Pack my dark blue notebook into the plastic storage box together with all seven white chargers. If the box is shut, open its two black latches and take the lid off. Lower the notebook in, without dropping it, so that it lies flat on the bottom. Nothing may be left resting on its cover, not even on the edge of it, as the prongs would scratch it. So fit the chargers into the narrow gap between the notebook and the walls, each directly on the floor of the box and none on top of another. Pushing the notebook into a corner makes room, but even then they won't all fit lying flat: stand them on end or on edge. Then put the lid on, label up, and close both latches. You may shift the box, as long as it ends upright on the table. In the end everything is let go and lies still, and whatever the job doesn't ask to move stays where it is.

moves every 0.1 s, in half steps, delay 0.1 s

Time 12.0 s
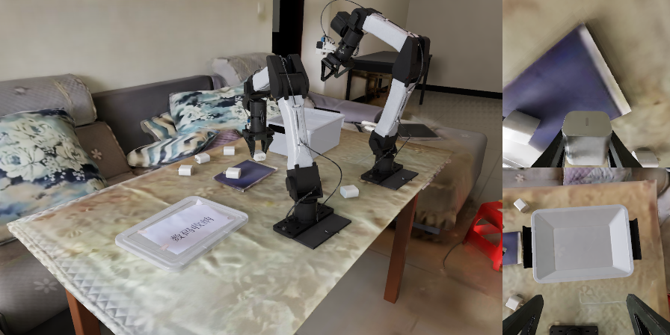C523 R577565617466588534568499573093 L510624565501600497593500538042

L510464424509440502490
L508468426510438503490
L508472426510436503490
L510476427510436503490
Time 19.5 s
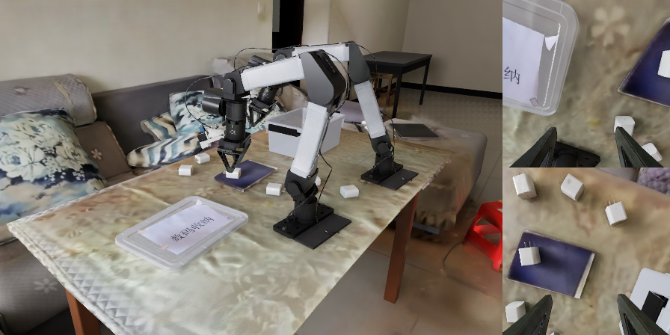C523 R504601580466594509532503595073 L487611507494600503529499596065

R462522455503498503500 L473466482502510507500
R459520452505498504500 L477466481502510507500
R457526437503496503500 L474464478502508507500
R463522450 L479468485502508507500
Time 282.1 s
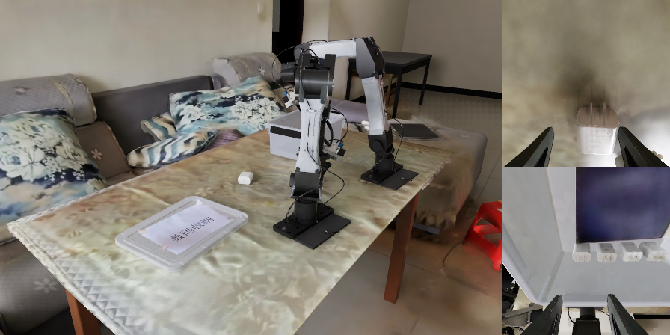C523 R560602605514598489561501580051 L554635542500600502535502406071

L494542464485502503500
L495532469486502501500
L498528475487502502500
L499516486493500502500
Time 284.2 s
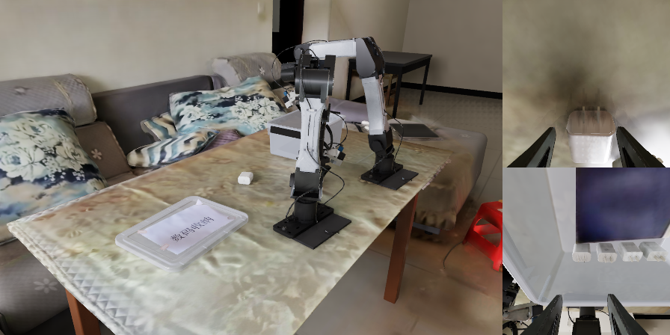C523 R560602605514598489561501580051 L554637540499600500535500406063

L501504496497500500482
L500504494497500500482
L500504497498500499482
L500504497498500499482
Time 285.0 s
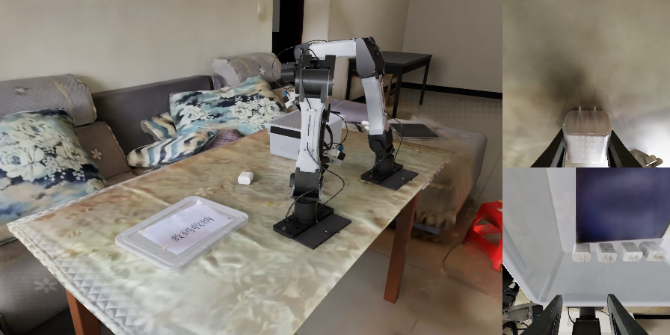C523 R560602605514598489561501580051 L554637540499600500535500406042

L500504494
L500504494
L500504494
L500494500500500500490
L502484504501500498490
L503458508
L504434514507500498490
L506422524513506498490
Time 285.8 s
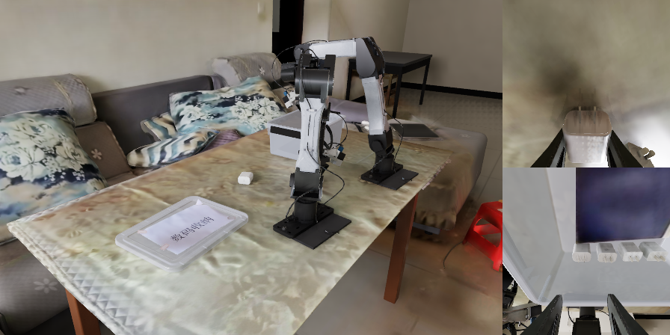C523 R560602605514598489561501580051 L553634538498600496535496406042

L508422525514510496490
L507446519511526496490
L507468519510540498490
L507480516507550498490
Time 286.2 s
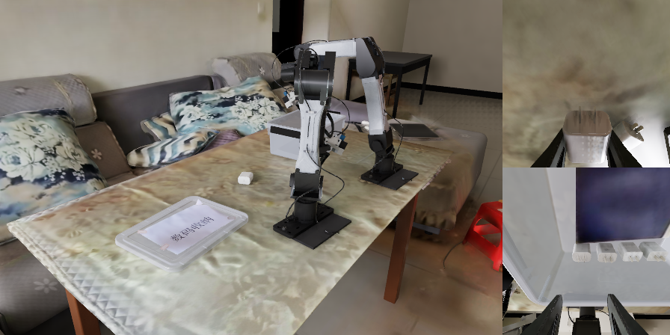C523 R560602605514598489561501580051 L554627540499600499527499404042

L508482515506556500490
L508484515506558500490
L510486513506560500490
L510488513504560498490
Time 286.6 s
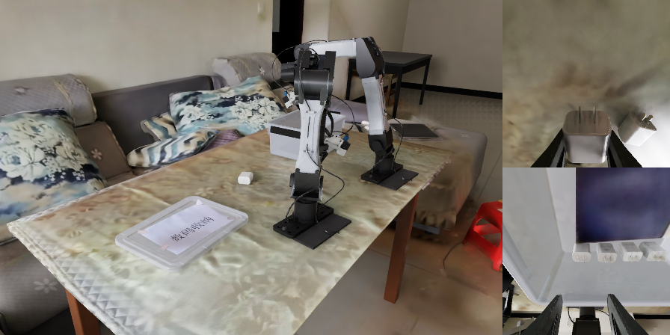C523 R560602605514598489561501580051 L554626541499600500501500400042

L510488513503560500490
L510490513503560500490
L510492513503560500490
L508502509500558500490
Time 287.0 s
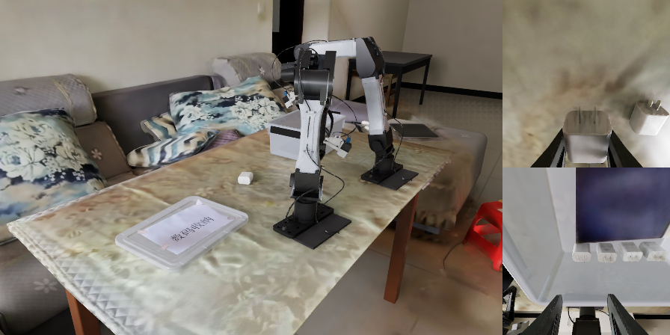C523 R560602605514598489561501580051 L555625541499600500474500404042

L508508506500554500490
L506524505500540500490
L504536501498526499490
L502546494497516500490
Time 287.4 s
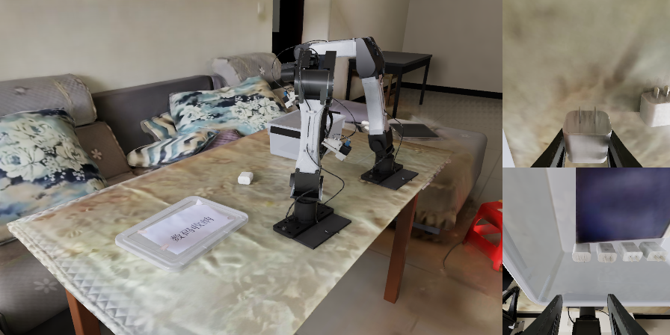C523 R560602605514598489561501580051 L555627542499600502455501411042

L502536488493510502490
L502530491494508500490
L501528496497506500490
L501530493
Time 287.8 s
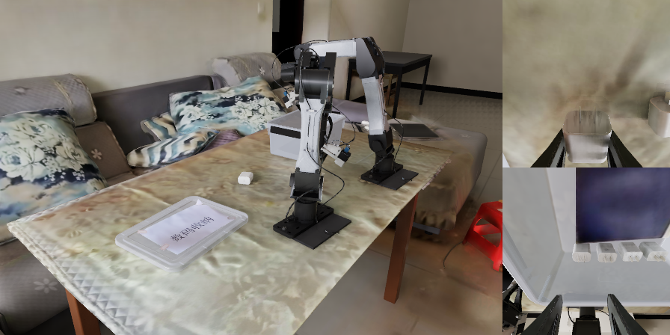C523 R560602605514598489561501580051 L555631542499600501452500412042

L501528493
L501524493
L502524494
L501526493
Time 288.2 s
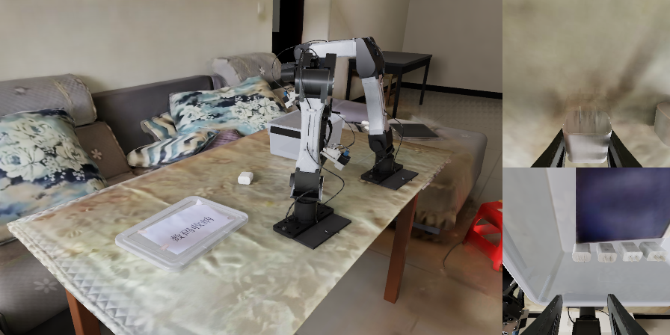C523 R560602605514598489561501580051 L555634542499600500451500413042

L501522493
L501518493
L501512496
L501512496
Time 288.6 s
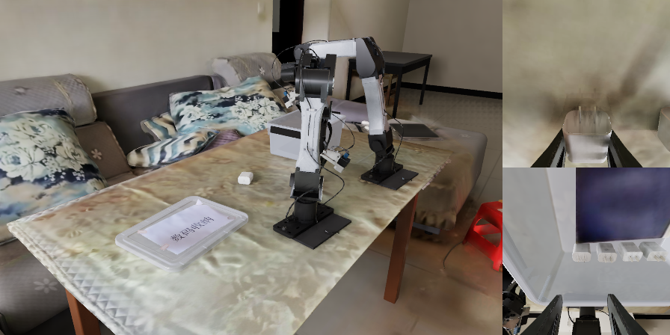C523 R560602605514598489561501580051 L555636541499600500451500413042

L501512496
L501512496
L501510493
L500510494
L502510494
L501510496
L501510496
L501510496
L501510496
L501510496
L501508493
L501506496
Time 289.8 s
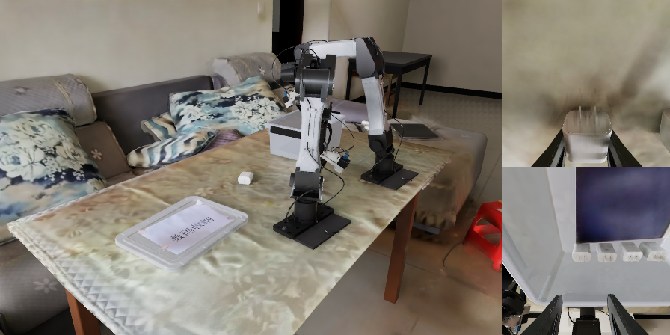C523 R560602605514598489561501580051 L555637541499600499451499413042

hold
hold
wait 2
L501500498500500500525
L501500498500500500525
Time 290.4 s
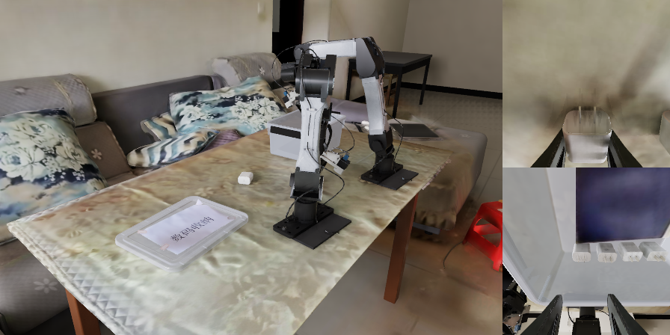C523 R560602605514598489561501580051 L555637541499600499450499413050

L500500500500500500516
hold
hold
hold
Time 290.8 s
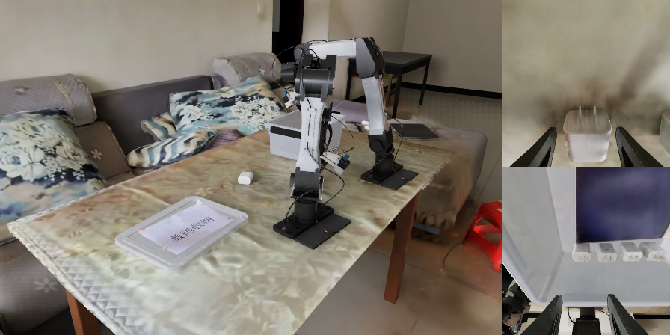C523 R560602605514598489561501580051 L555637541499600499450499413065

L500498500
hold
L502478507504500498500
L502460513505500497500
L503436515507498498500
L505414522511498496500
L496400533515488495491
L483396538514478493491
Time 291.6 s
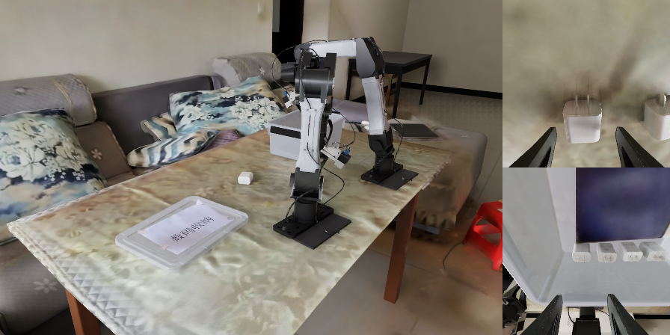C523 R560602605514598489561501580051 L555629540498600497450496413062

L486422532511478493482
L473438538509468492482
L463444534505458491482
L449442541505448491482
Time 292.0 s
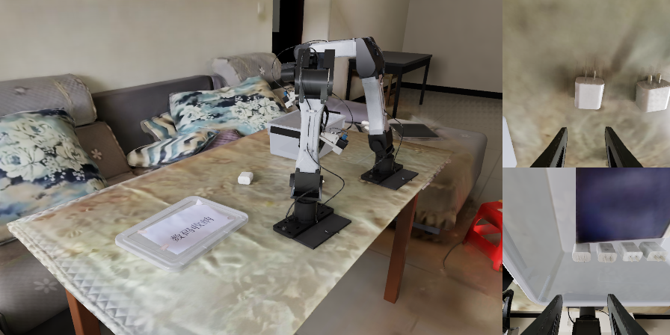C523 R560602605514598489561501580051 L550620544500600498462499408036

L448448542505444491482
L446458538502444491482
L445460534502444491485
L441462532502444491489
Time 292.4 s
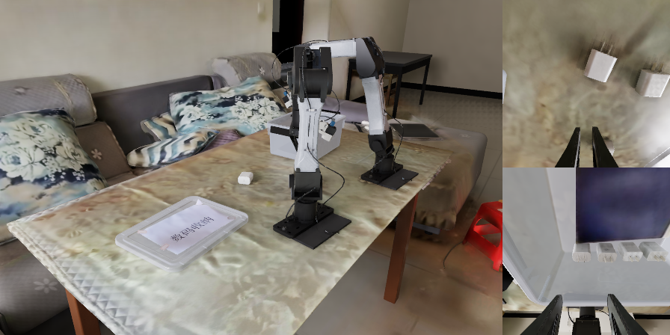C523 R560602605514598489561501580051 L541614550503600499488499401007

L440464530503442490493
L437466528503442490500
L437468525503442490500
L434468522502444491500
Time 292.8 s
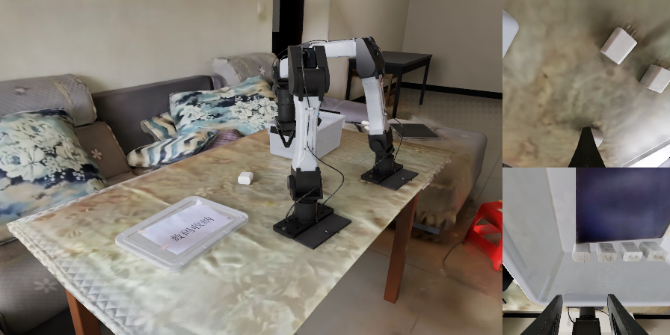C523 R560602605514598489561501580051 L530610553507600501517499401000

L433470519502444491500
R497484500505498504500 L429470516503444490500
R496468499509498508500 L429472513503442490500
R485444493520496514500 L431472510503446490500
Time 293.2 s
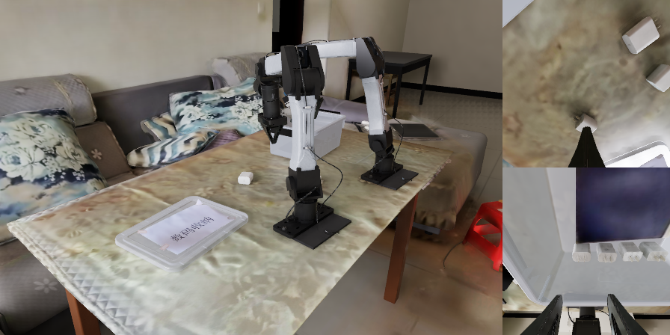C523 R561601604513599489560501580051 L518608555510599502543498410000

R472422487529492522500 L435474508503448490500
R469426487527492521500 L449478507504458493500
R460438476530492515500 L452480504504460493500
R452454467532492509500 L449478501504460493500
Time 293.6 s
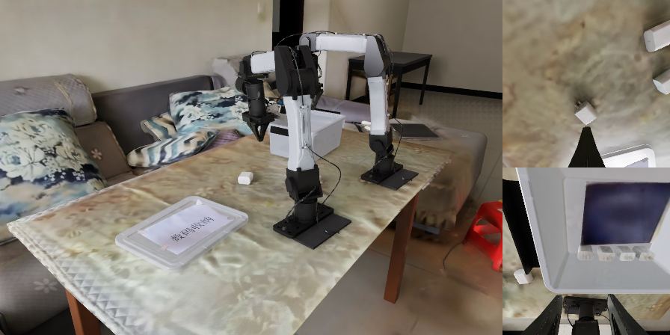C523 R557591601503600503556496583051 L509606555512599505562496421000

R449462461530492505500 L449478501504462493500
R448472459531494503510 L448480500502462494500
R447480457533494502510 L450480497502462494500
R445490448533492499505 L447480497504460493500
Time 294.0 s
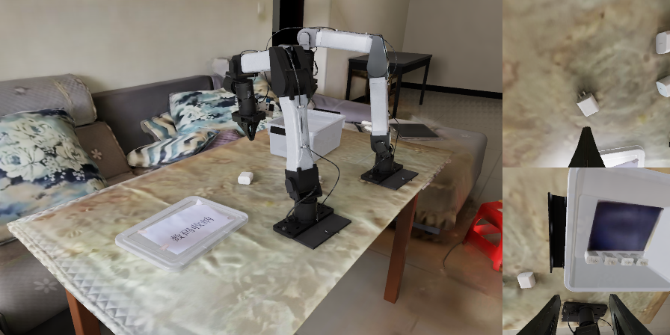C523 R548587592502599517547485587060 L501605554514599507575494434000

R459496471525498498500 L462482499504470495500
R462508468525500498500 L460482497504470495500
R461516459528498501500 L456482494504466495500
R459520444528492501500 L447480491505462494500
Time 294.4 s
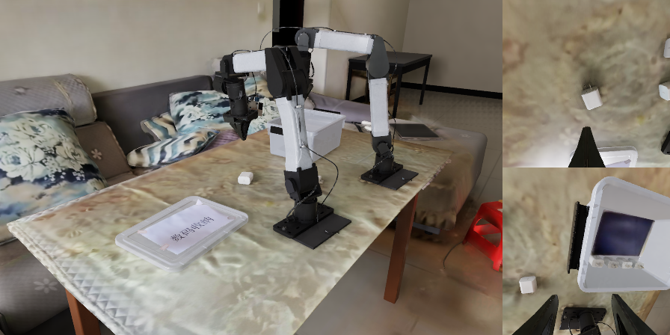C523 R543586583499596529541474587060 L495604553515598509583493445000

R461524438528492511500 L441482486504458493500
R467526437530494518500 L438482484504456493500
R477520446526496519500 L445482487505462494500
R486506446523498525500 L446482483505460494500
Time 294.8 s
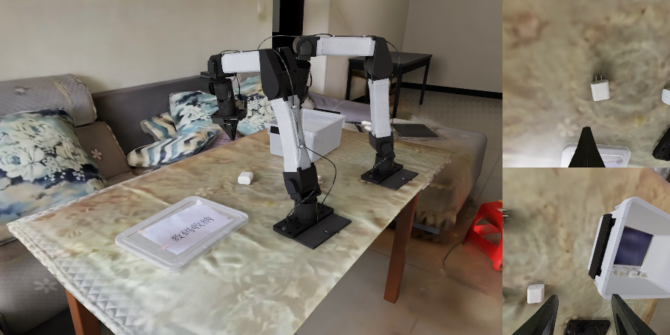C523 R537591570490591539534466588060 L485604549515598512592490463000

R488500443522496532500 L443482480504458493500
R490502447519496530500 L447482481504462493500
R496508444518496531500 L444484479505460494500
R497510439515496534500 L444484476505458494500
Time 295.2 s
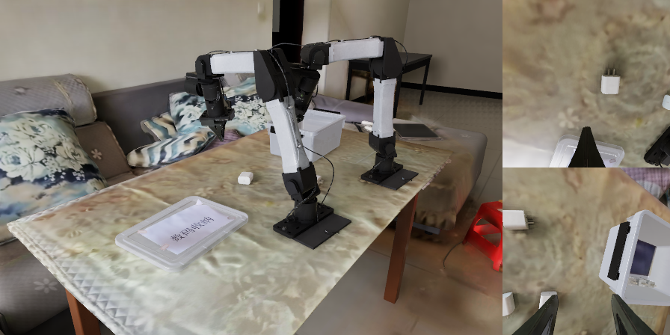C523 R535592559473585545534464587060 L477603546516598516597488480000

R501508443514496533500 L449484477505462494500
R506508444510496535500 L445486472504460493500
R508512441509496539500 L445486469504458493500
R510510448508496533500 L449486470505462494500
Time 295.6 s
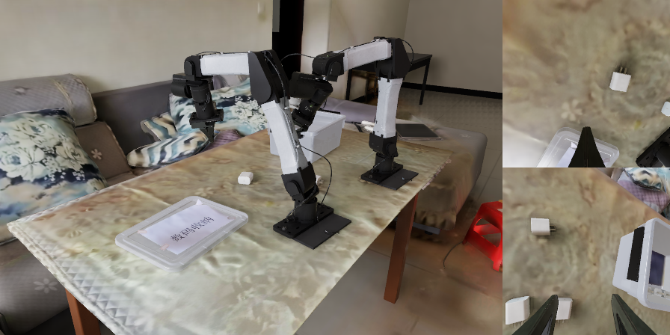C523 R535595547455577545533467589060 L468603541515597519599485498000

R516512448505496534500 L448486466505460494500
R518514445502496538500 L447484463506458492500
R520512452501496535500 L452486467505462494500
R525516453499498536500 L450488463505460494500
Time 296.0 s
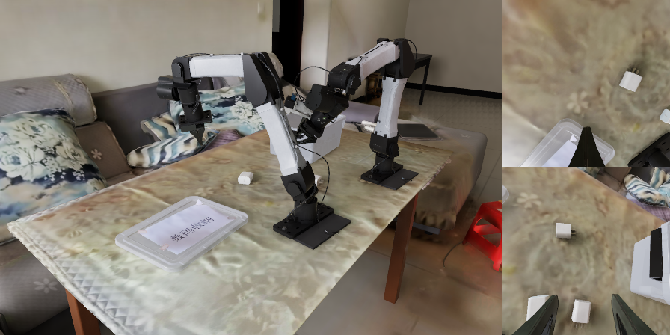C523 R539599535440569541531472591060 L460603534514596523597482517000

R529522451496496539500 L450486460505460494500
R528520458494496535500 L454486461505462494500
R531526463493496533500 L454488458505462494500
R533530465491496535500 L455488457505462494500
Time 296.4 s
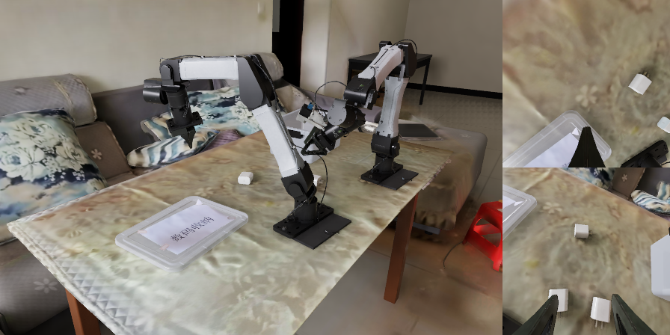C523 R543604526427560534529482594060 L453603528512596526592479534000

R535536465491496532500 L455488457507462495500
R529538478494498526500 L463490460507466495500
R520532488496502520500 L469488468507470495500
R515530497500502516500 L474488478505476497500
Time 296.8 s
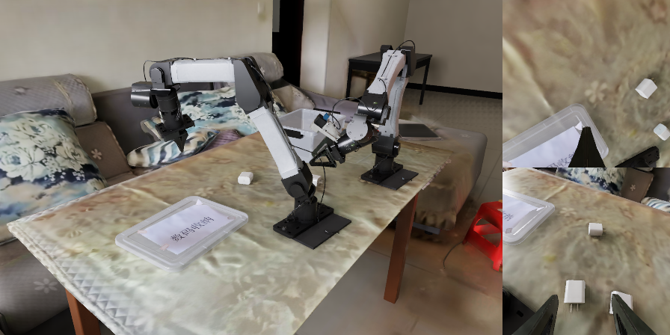C523 R549611520419552526526491596060 L448603521511595529585476548000

R511528496500502513500 L477488481505480497500
R510530498502502510500 L483488483504482498500
R510528498503502508500 L483488486504484498500
R508526499503502508500 L485488487504486498500
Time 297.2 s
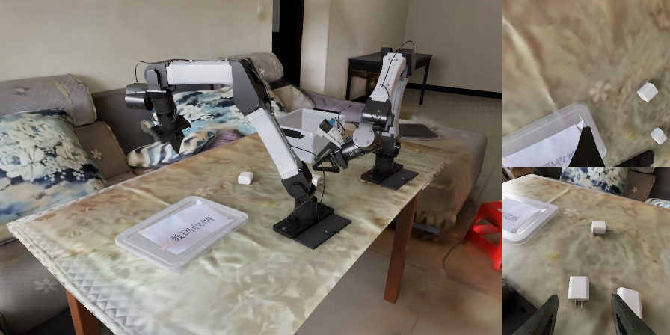C523 R550614519416549524525495597060 L446603518510595530581474553000

R508524499503502508500 L483488486504486498500
R508526499505502507500 L485490484504486498500
R507526498505502507500 L483488486503486500500
R506520500503502505500 L488488490503490500500
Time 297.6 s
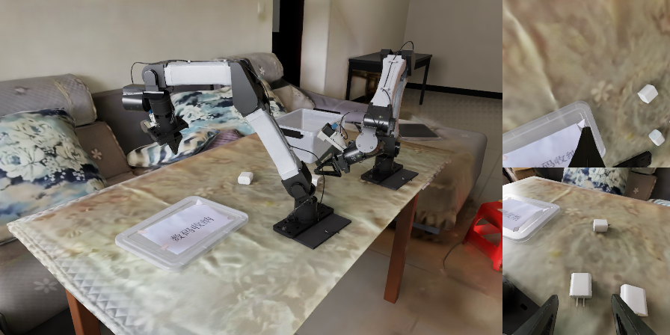C523 R551616518415547523525497597060 L444603516509594531578473556000

R505514504505502504500 L490488494503492500500
R502510504505502504500 L491488495503492500500
R503510503505502504500 L491488495503492500500
R503508503505502504500 L491488495503494500500
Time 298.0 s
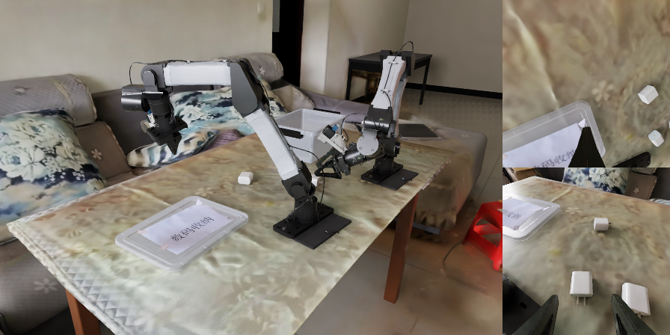C523 R551617518415547523525497597060 L444603516509594531578473557000

R502508504505502504500 L491488495504494501500
R502510504505502504500 L491490495503494503500
R502510504505502504500 L492490494502494501500
R502508504506502502500 L495490493503494500500
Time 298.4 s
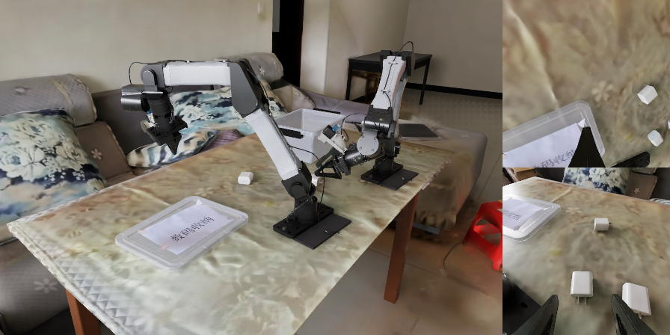C523 R551617518415547523525497597060 L444603516510594532578473557000

R502508504506502502500 L494490495503494500500
R502508504506502502500 L494490495503494500500
R502508504506502502500 L494490495503494500500
R502508504506502502500 L494490495503494500500
R504530501505502504500 L479490469504480498500
R508554499502500507500 L463494445505466497500
R510554501503500505500 L465496446504466495500
R503544508506500502500 L465498439505462494500
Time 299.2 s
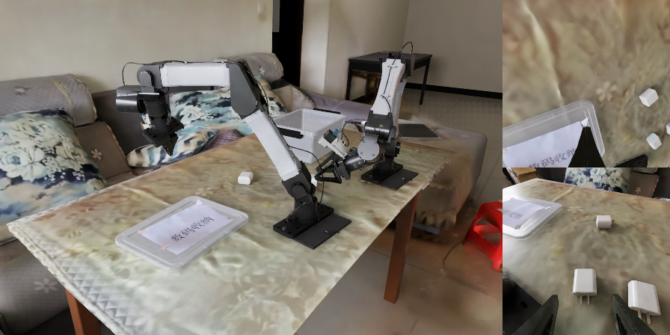C523 R552623517414545522524498597060 L440603509507594534570471566000

R494532508 L465498439505460494500
R494526510506502502500 L472494453505468494500
R493530515511502499500 L471496441505464494500
R485528514508502499500 L471498436508462494500
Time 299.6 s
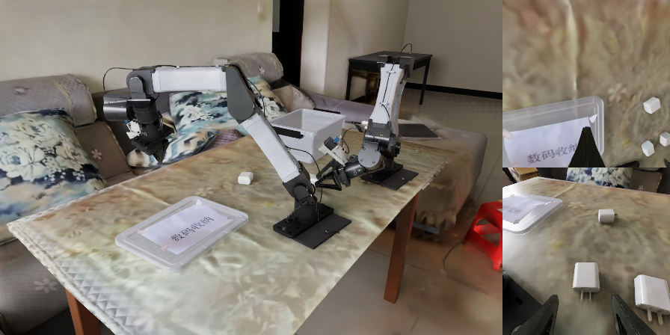C523 R551626516413544520524502597060 L436604500504593536557468576000

R487526515508502499500 L474498444507466495500
R491524516513500498500 L474498435507464495500
R492524512511498496500 L475498434507460495500
R494520510511500496500 L480498443507466495500
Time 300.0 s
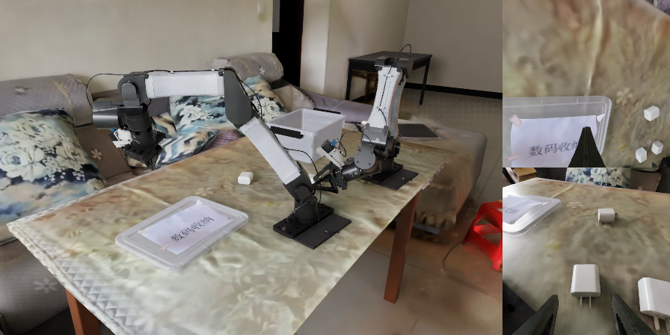C523 R549628517412543521524502597060 L432605489499592539541465584000

R498518512510500495500 L482500435508464494500
R499516507507500495500 L479502429508462494500
R499514507505500497500 L481500439507466495500
R500514506505498497500 L486502433507464495500
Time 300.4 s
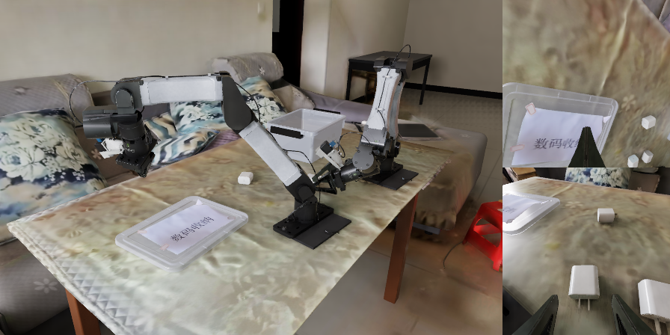C523 R549629517412543522525500597060 L429606478495591541523461589000

R500514506505498497500 L487502429508462494500
R502514507505500497500 L489502436507466495500
R500514506505500497500 L490506428507462495500
R500514506505500497500 L494508427510462495500
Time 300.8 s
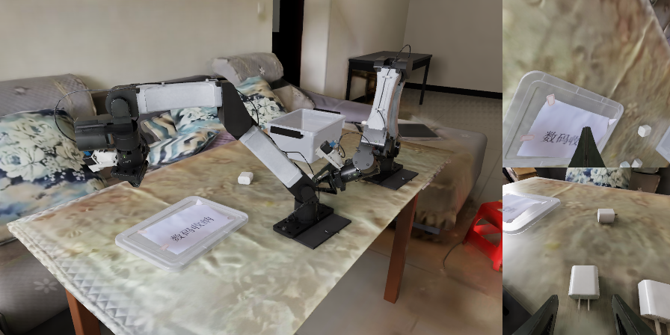C523 R549629517412543522524500597060 L428608466491590542506459591000

R500514506505500497500 L495506435510466495500
R500514506505500497500 L494512427508464497500
R500514506505500497500 L494512424508462497500
R500512506505500497500 L496510431507466498500
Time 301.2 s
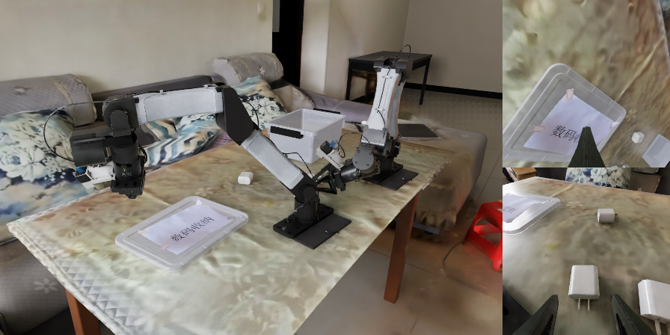C523 R549629517412543522524499597060 L428610455486589543488455589000

R500510506 L501518428508464497500
R499506504 L504524427510464495500
R500506503 L508524441510468495500
R500506503 L511532447509472492500
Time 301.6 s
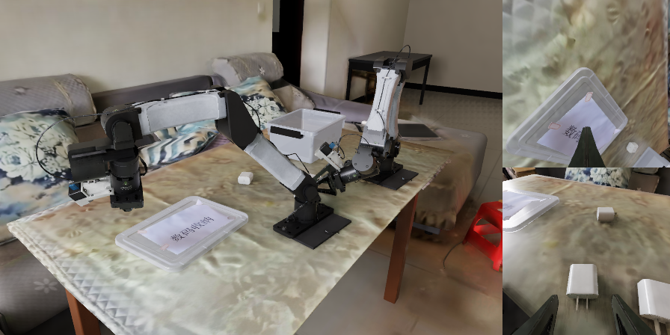C523 R549630518413543523524498597060 L429613443479588542471453584000

R500504503 L511532457509476492500
R500504503 L509530465510480495500
R500504503 L508532472507482495500
R500504503 L507532480507486495500
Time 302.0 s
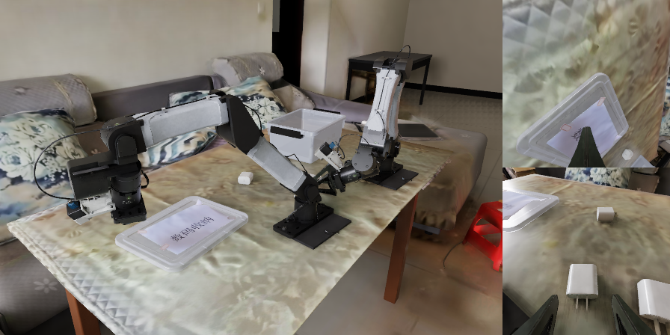C523 R549630518413543523524498597060 L430617436476587542462452579000

R500504503 L507528485507488495500
R500504503 L506522487505490497500
L506520490505492497500
L505520491505494497500
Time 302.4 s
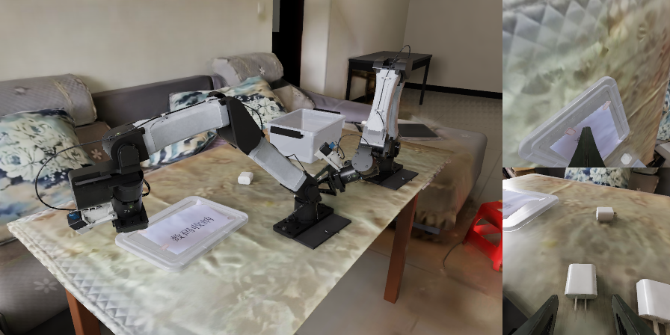C523 R549630518413543523524497597060 L431620434475587542459451577000

R498498496497500500500 L504518495505494497500
R497494492 L504516495503496497500
R493488489495500503500 L505512497503496497500
R493488489495500503500 L504510495
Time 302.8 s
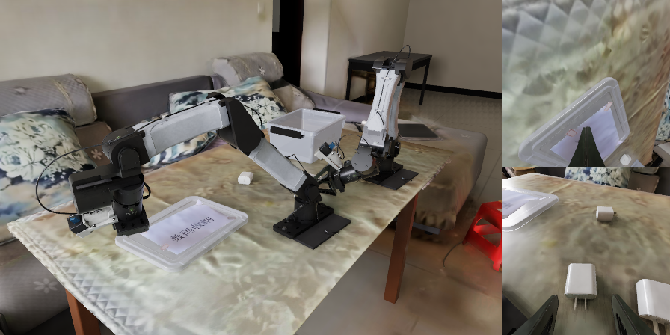C523 R549630518413543523524497597060 L431621434475587543458451576000

R493488489 L504508495
R493488489 L504508495
R493488489 L504508495
R493488489 L504508495
R493488489 L504508495
R493488489 L504508495
R493488489 L503508497
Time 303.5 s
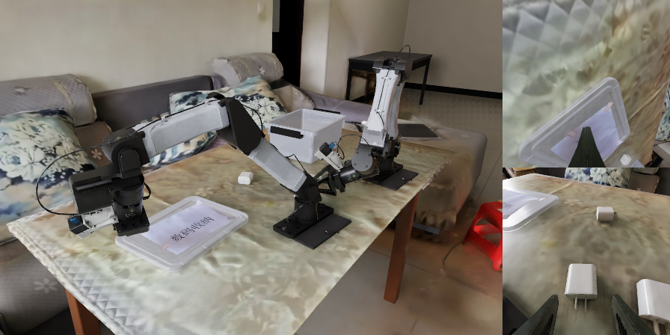C523 R549630518413543523524498597060 L431621434475587543458451576000

R493490489 L503506497
R497492492 L501504498
R498494496
R498496496
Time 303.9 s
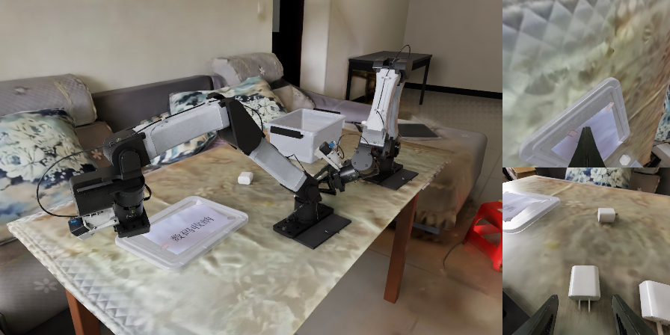C523 R548629517413543522524499597060 L431622434475587543457451575000

R498496496
R500496497
R500496497
R500496497
R500496497
R500496497
R500496497
R500496497
R498496499
R498496499
hold
R494500498
R491506498
R484516500500502500500
R479528503
